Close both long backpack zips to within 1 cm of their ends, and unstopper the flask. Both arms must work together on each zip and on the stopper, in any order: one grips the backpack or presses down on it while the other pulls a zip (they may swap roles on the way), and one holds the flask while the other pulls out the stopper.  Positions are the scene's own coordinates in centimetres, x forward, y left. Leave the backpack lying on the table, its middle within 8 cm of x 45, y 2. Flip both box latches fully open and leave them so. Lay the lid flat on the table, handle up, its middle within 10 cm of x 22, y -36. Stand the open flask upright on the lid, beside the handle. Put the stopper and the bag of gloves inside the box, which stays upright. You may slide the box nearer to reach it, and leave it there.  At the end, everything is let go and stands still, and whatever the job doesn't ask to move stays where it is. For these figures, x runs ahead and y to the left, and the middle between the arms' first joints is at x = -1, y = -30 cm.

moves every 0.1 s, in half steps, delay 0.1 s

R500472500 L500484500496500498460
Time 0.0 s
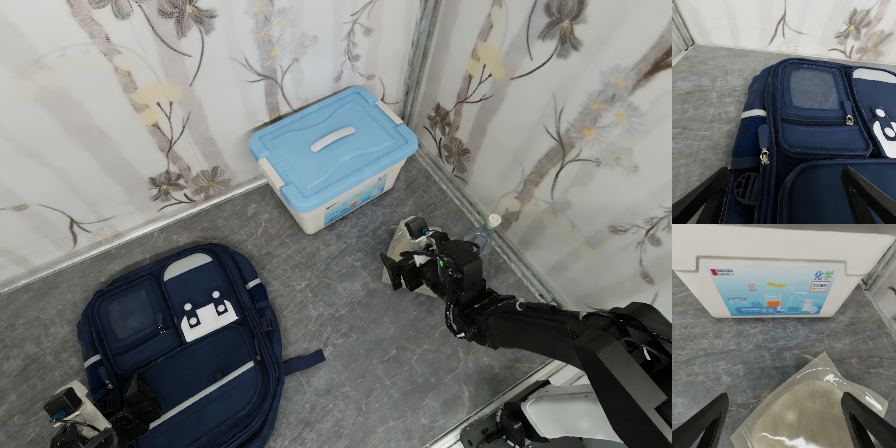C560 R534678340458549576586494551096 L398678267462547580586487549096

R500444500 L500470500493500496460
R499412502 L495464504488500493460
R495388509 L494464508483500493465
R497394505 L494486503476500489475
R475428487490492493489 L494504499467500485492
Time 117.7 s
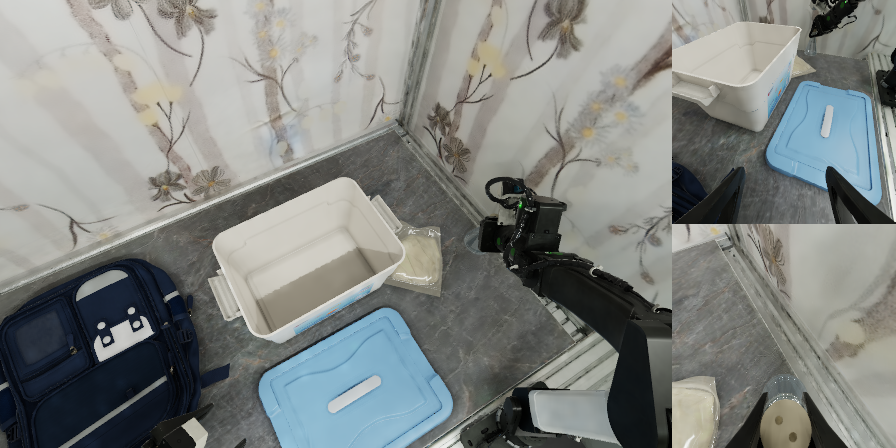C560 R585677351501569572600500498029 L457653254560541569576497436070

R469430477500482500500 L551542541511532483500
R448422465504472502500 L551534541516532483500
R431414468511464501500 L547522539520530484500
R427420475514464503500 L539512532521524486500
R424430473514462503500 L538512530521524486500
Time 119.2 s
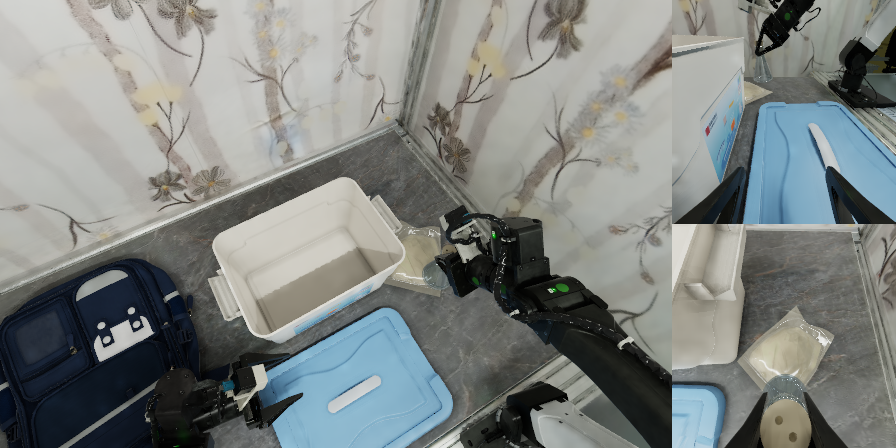C560 R551665325464573557585500553029 L479675273592514536537494408070

R428466448509466509500 L506494497505504498500
R426466447509466509500 L505498496
R427466445509466509500 L504502497
R428464448508466511500 L502502496
R431464447508468511500 L502502496
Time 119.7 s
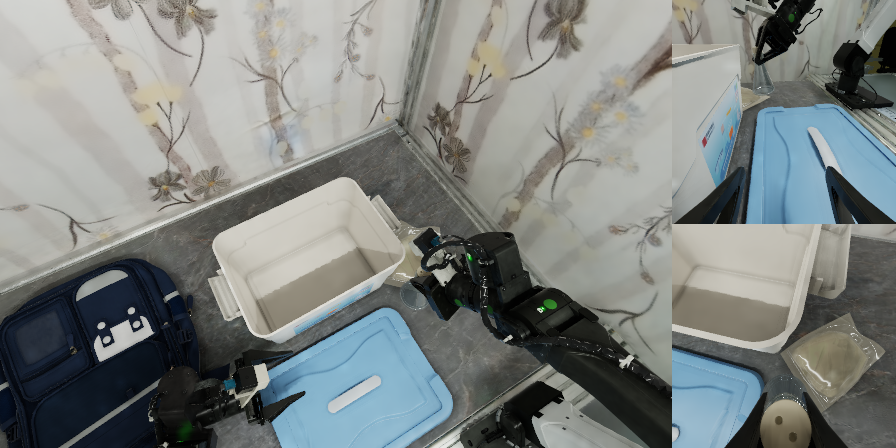C560 R537665314451574547570501571029 L480674274593511535535497406070

R427464445509466512500 L502504496
R431462447509468512500 L502504496
R431462447509468514500 L501504498
R429462446509468514500 L499506497
R432462450508470515500 L499504497
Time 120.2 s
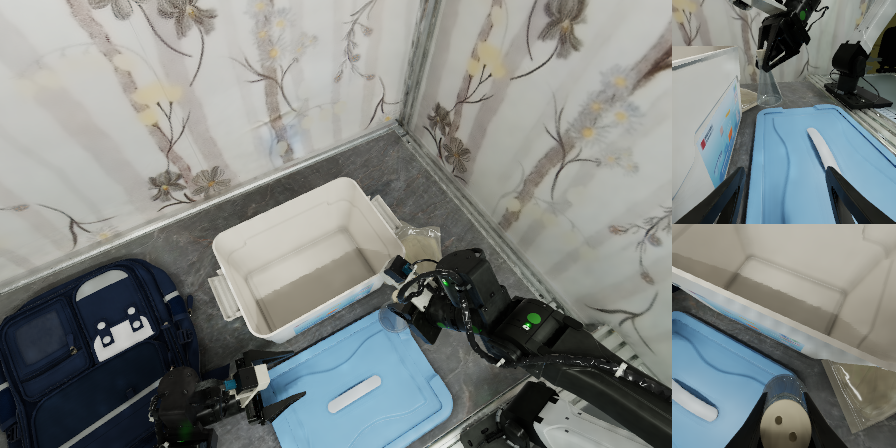C560 R524665302442574534552501585029 L480674274593511534535497406070

R427464450508468515500 L499504497
R425462450507468517500 L499504497
R426460456508468518500 L498504499
R422460456507466520500
R419462456508464523500
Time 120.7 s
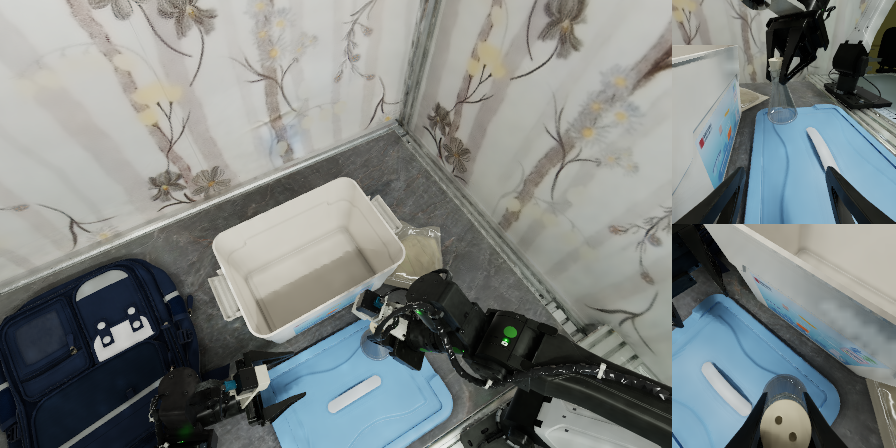C560 R514668290438576519533503595029 L480674274593511534535496406070

R423460461508466523500
R430466469509470525500
R439470479509476525500
R447472485507480524500
R460482490507486522500
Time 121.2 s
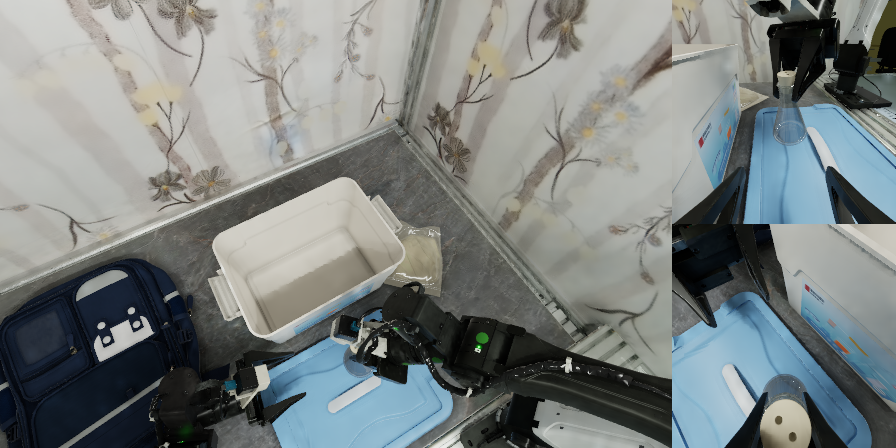C560 R506671283435576508515503599029 L480674273593511534535496406070

R469486495505490521500
R472488496506492519500
R478490495503494515500
R484496496502496513500
R488502493500496509500
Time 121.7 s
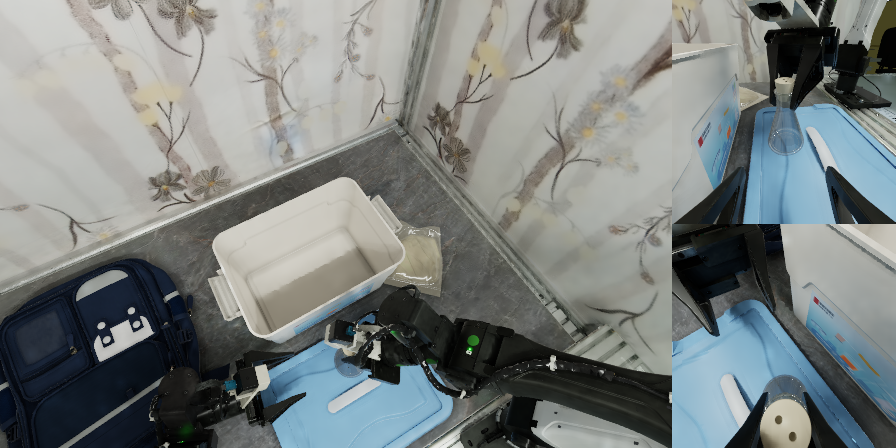C560 R502672283431572507512501599029 L481674273593511534535496406070

R490508493499496506500
R495514493
R499512490
R503512490
R506512489
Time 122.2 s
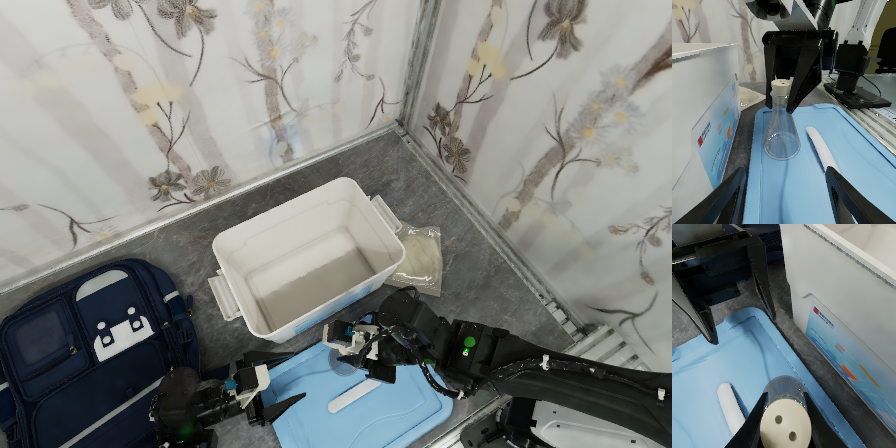C560 R500673283427568507510500599029 L481674273593511534535496406070

R506512489
R506512489
R506512489
R507512490
R507512490
R507512490497500496515
R506512489497500496515
R505506491496500498511 L513506505
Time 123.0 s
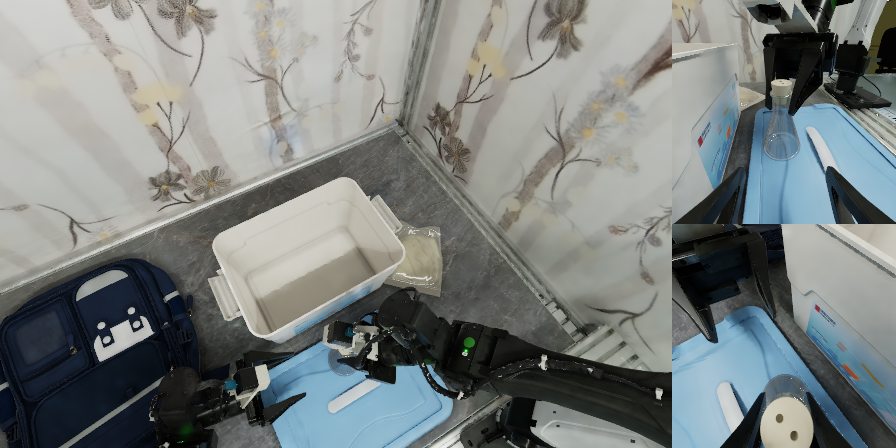C560 R501675282428570506510501599038 L481674273593511534535496406070

R493484501 L526512511
R490468506502500508500 L541516522
R489460508502500508500 L548512533
R488446509502500508500 L551506541507494499500
R484434512504500509500 L550504543507492499500
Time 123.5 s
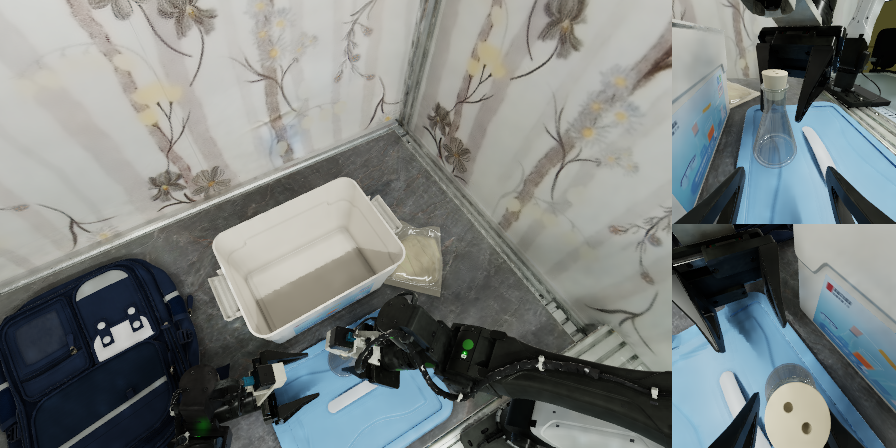C560 R502677281431572505510503599044 L488679274594512530531493405070

R485440510504500509500 L533498536507492499500
R489448508502500508500 L529494534507492499500
R492458507 L526490532507492499500
R491458509502500505500 L527494530505492498500
R490456510502500508500 L525494525504492500500
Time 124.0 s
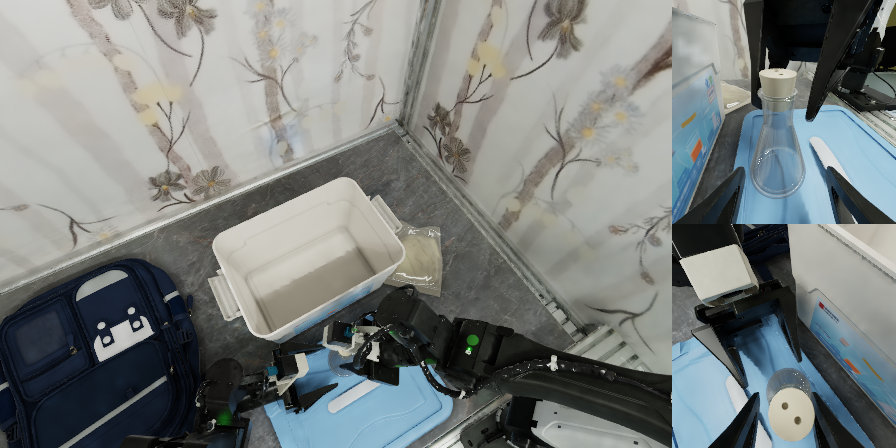C560 R501671282431572505510503599044 L495681278594512531532494405070

R491460509502500508500 L519494524504492500500
R491466509502500508500 L516492525505492498500
R491468509504500509500 L515492524505494498500
R488466509503500511500 L515494522504494500500
R488466509503500511500 L510490519504494500500
